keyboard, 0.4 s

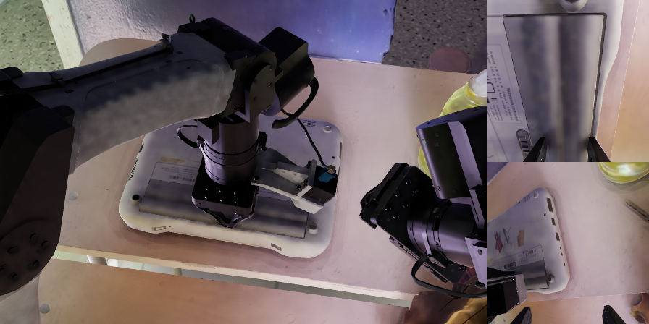R 151 584 359, -23 78 58, 77 51 -38, 60. L -19 657 419, -2 100 2, -20 2 -98, 36. Camera 706, -1 80 59, 100 1 0

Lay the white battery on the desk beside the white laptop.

R> x1 L> r33 w2 x16
